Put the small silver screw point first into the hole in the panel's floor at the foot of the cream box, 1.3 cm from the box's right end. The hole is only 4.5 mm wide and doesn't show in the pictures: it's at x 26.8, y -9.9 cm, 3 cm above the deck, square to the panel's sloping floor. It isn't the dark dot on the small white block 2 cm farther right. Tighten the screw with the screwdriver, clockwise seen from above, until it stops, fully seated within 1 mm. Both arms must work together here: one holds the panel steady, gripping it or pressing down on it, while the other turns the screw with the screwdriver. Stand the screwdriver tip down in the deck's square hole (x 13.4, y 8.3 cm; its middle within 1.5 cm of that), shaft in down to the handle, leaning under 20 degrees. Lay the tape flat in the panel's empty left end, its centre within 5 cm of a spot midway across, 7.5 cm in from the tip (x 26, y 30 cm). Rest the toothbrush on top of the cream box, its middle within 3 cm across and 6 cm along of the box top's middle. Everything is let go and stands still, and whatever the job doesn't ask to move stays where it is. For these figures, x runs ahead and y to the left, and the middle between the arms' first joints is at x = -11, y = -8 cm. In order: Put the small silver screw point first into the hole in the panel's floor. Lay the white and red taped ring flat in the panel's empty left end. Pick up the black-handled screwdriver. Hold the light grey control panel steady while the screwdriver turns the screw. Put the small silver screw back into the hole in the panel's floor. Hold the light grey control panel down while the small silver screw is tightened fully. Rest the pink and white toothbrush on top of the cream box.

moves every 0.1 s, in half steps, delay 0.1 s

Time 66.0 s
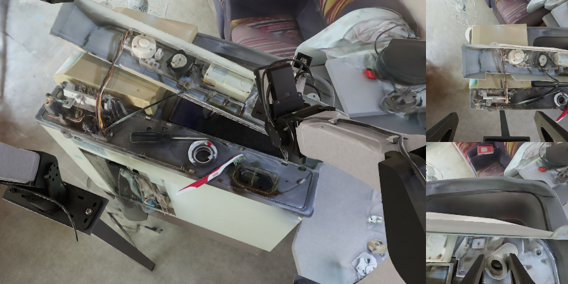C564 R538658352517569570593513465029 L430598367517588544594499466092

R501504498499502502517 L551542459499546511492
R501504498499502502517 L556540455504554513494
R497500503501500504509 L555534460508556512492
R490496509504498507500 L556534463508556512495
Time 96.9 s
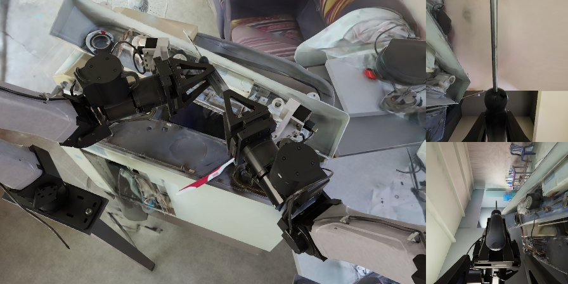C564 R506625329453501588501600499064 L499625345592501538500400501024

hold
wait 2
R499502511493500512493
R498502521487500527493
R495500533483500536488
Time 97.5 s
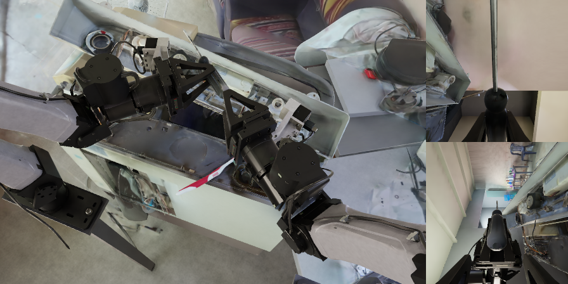C564 R506625330453501589498600498059 L499625345592501538500400501024

R494500537482500540492
R497496528488500530500
R496496524491498521493
R493496521496498514493
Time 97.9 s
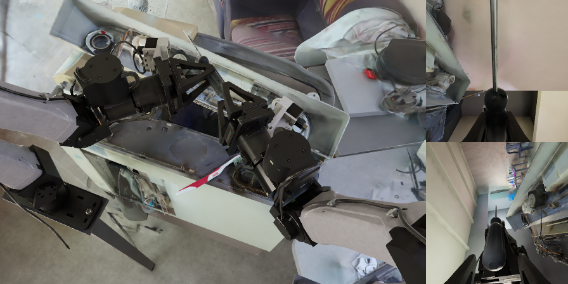C564 R504626335455501589482598490048 L499624345592501538500400501024

R492498523498498509500
R492502515497496505500
R496502514499496502494
R496500514499496502494
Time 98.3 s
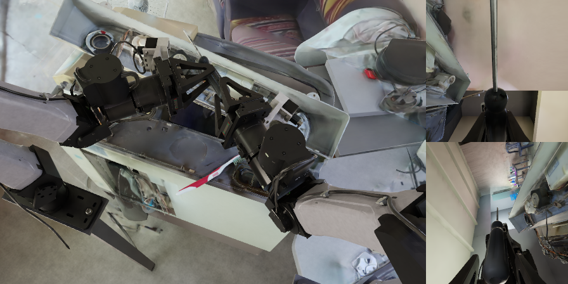C564 R503625338456500590478597489042 L499625345592501538500400501024

R492502517
R490504517
R491504513
R496506507
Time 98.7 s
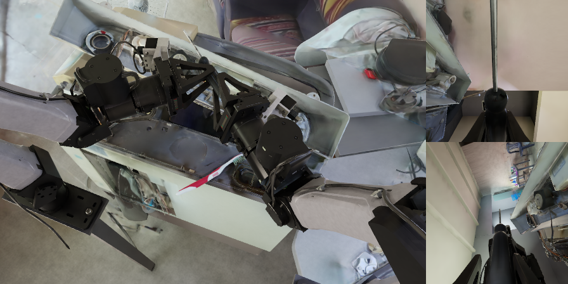C564 R502625340456499590476597489038 L499625345592501538501400501024

R497506503
R498508501499496498462
R498508501499496498462
R500502500499496498477 L500506500
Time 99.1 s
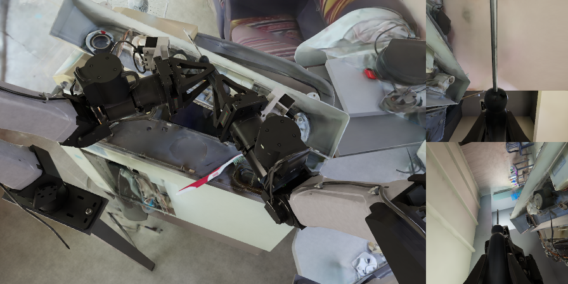C564 R502625341456500590476597489024 L500624345592500538500400500024

R500504500499496498477 L500506500
R500504500499496498477 L500506500
L499506498
L499506498
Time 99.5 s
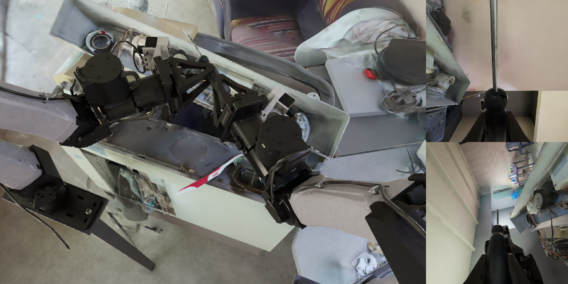C564 R502625341454499589476597489024 L500624346592500539500400500024

L499506498
L499506498
L500506500
L500504500
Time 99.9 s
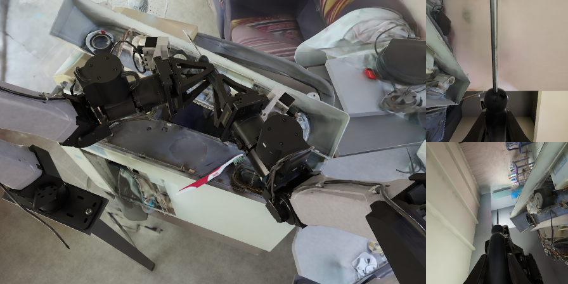C564 R502625341454499589477597488024 L500624346592500539500400500024

L500504500
L498506501
L500506500
L500504500
L500504500
L500504500
L500504500
L500504500498500501523
L500504500498500501523
L500504500498500501520
hold
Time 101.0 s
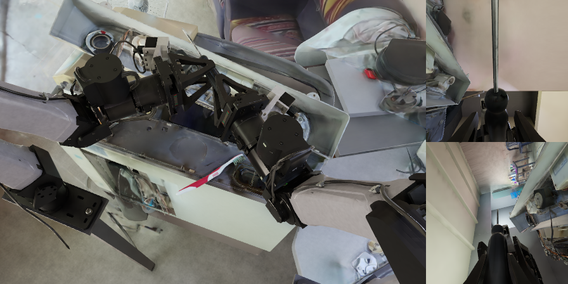C564 R502625341454499589477597489024 L500624346592501539500400500045

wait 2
L476502490
L455502481
L436502479503502512500
L428498481508506521500
R505500495500500485490 L438508493514508535492
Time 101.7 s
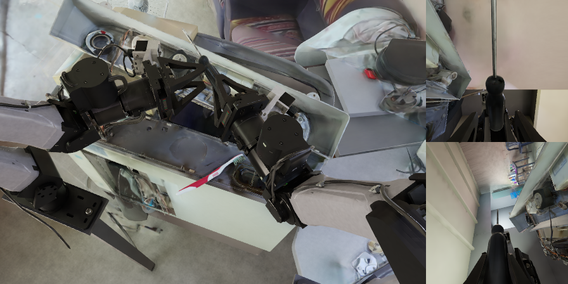C564 R502625341454500589477597489024 L494622343592500538500400499045

R507500490501498468490 L451536495515512552492
R512494482504496455490 L468552497514516563490
R515480479509492450490 L473538499518518564494
R517474479512490447490 L473524499521518561491
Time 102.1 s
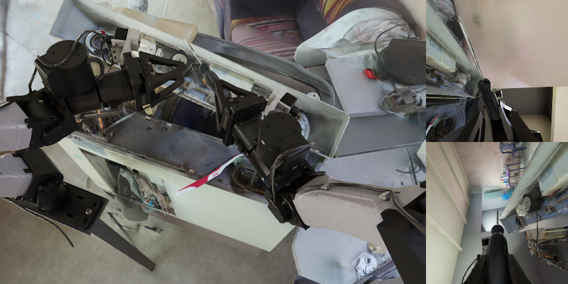C564 R503628340453508588492599487024 L486623344592514537518402492034

R517482479509490443490 L471520500523518558494
R515488479508488442490 L469522502523518558492
R514482482509486443490 L468522505525518558495
R513474488511486445490 L472524510523518558493
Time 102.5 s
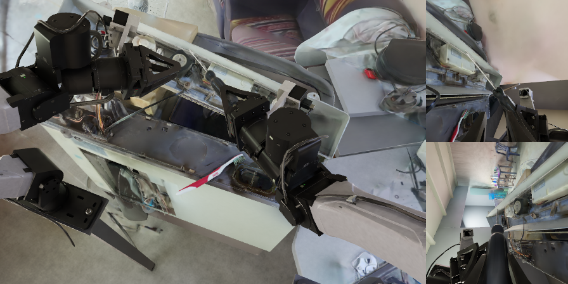C564 R506628336453519586519597489024 L482624347588533535542411480024

R514466490514484446490 L472528512523518558495
R514466490514482446490 L474528518523516558493
R516464489514480446490 L472526527525514558500
R516464491512478447490 L472526535526512557495
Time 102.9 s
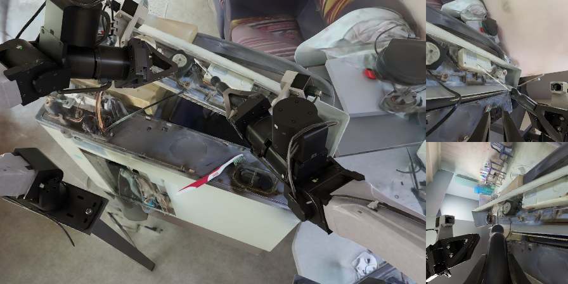C564 R508628335453530583545589494024 L481626349580551531560426468016

R516464491512476447490 L474526541526512557500
R516464491513474449490 L475526544526512557500
R516464489513474449490 L476524546529512558500
R516462491511472449490 L478522546529512558500
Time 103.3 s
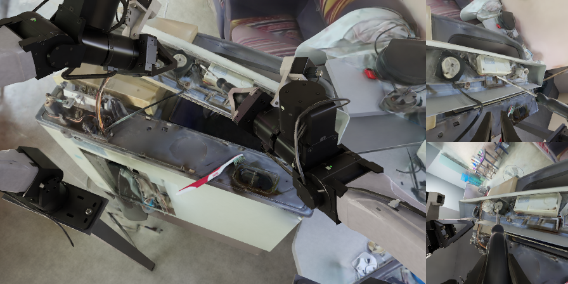C564 R511627335454540579567574501024 L480630356567566533573447457012

R516460491511472449490 L476520546529512558500
R519458493511470451490 L479518543526514557494
R520462490511470451490 L479520543526514557494
R520466488511468451490 L484530548526512555493
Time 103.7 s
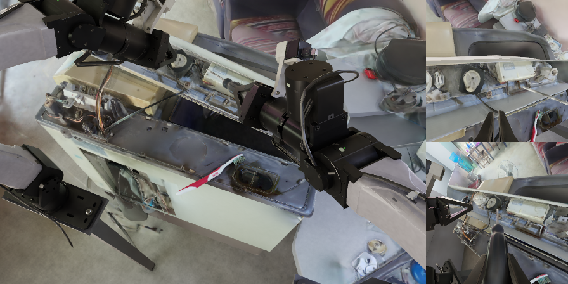C564 R514625335455550574582555512024 L479634363551577539581472448005

R518468491509468452490 L487538551523512552500
R516472491509466452490 L495546549517508539500
R519474495507466452490 L503546547513506525500
R517484495505464451490 L506522536512504513500
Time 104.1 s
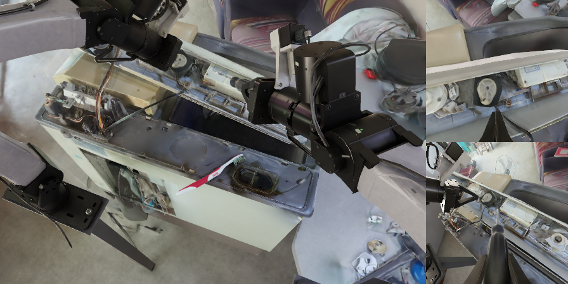C564 R517621334458557570590534527024 L479643370536584541582493443000

R517490495503462451490 L505502526512504507500
R517490495502460454490 L501488518511502503500
R519488495502460456490 L499486513509502504500
R517488495503458458490 L497488511507502504500
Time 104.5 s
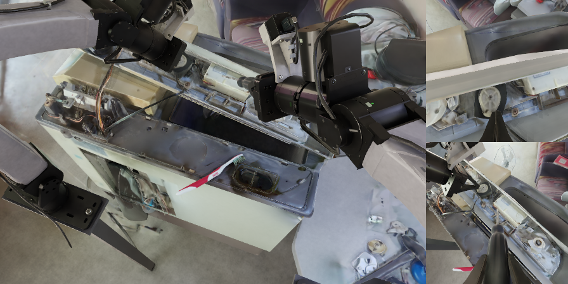C564 R520620335461566564590512542024 L480646372534583543581496442000

R517488495501458458490 L496490509507502504500
R515488496499456459490 L498490507505500503500
R517490495499456459490 L500490506
R517490493497454461490 L501490504
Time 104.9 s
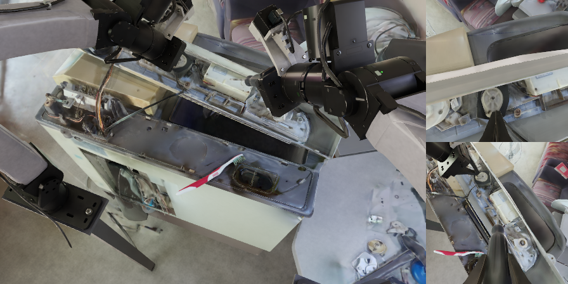C564 R523619337464573558581494558024 L479646373533583544581499441000

R518494491497454461490 L501494502
R517494493495454462490
R516494491496454464490
R519496493496454464490
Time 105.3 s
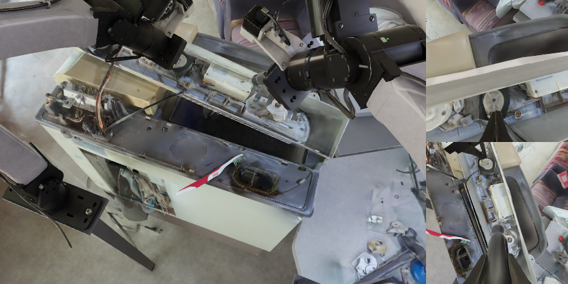C564 R525618338467580551567481572024 L479645374533583546581500441000

R521498494496454464490
R522500496494454462490
R522500498494454462490
R525504499492452463490
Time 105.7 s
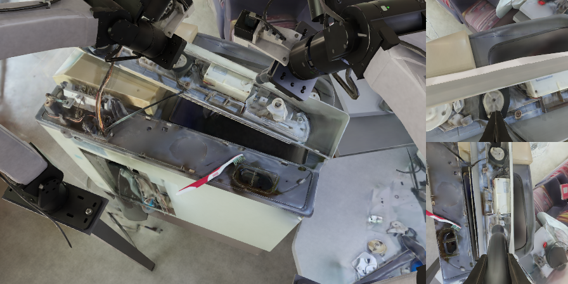C564 R526618340471586543542471586024 L479645374533583546581500441000

R529506500492452463490
R529510500490454465490
R529512500489456468490
R527512499487458470490
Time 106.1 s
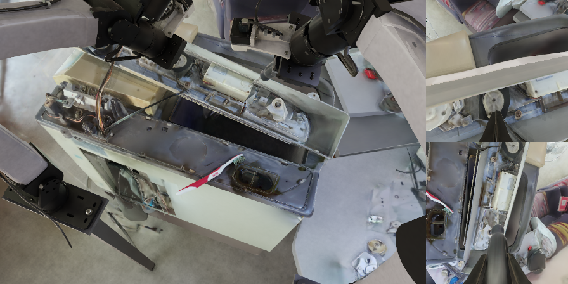C564 R528619344475590536516467593024 L479645374533583546581500441000

R527512499488460472490
R526512497487460475490
R526512495487462475490
R524514495487462475490
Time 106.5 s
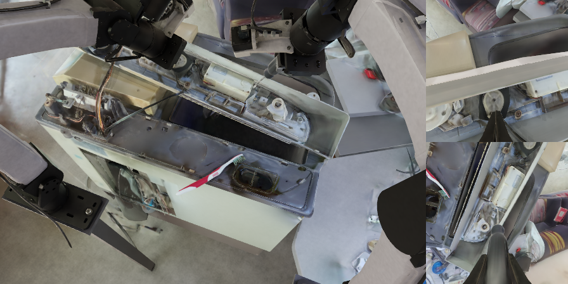C564 R530620348479593530494469595024 L479645374533583546581500441000

R524516495485462475490
R522520496485466477490
R520524496486472479490
R518520489485482483490
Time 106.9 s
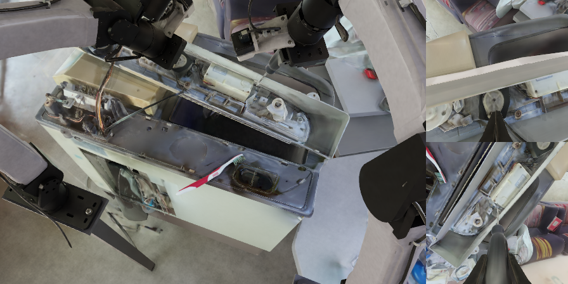C564 R531622352483595525474471592024 L479645374533583545581500441000

R513518488487490489490
R511514487490496493490
R509516487490498493490
R507518490490500494490
